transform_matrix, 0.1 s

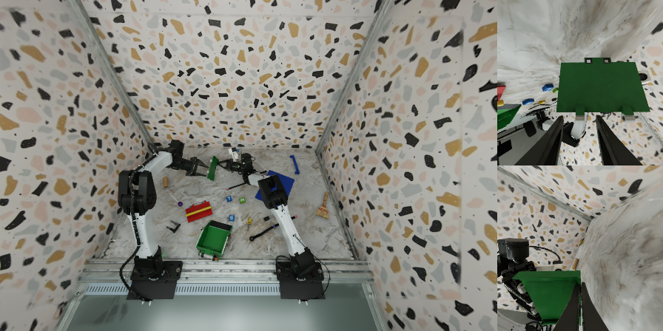R 546 95 78, 24 97 -4, 42 -14 -90, 3. L 446 152 129, 13 -78 -61, 88 -19 44, 45. Camera -133 -52 872, 64 -3 -76, 0 -100 4
right matrix: 0.876 0.417 0.242 0.546 -0.201 -0.142 0.969 0.095 0.438 -0.898 -0.040 0.078; gripper: 0.003
left matrix: 0.462 0.877 0.133 0.446 0.589 -0.192 -0.785 0.152 -0.663 0.441 -0.605 0.129; gripper: 0.045

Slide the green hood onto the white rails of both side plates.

right matrix: 0.876 0.417 0.242 0.546 -0.201 -0.142 0.969 0.095 0.439 -0.898 -0.040 0.078; gripper: 0.000
left matrix: 0.464 0.876 0.132 0.446 0.594 -0.197 -0.780 0.153 -0.657 0.440 -0.612 0.128; gripper: 0.041
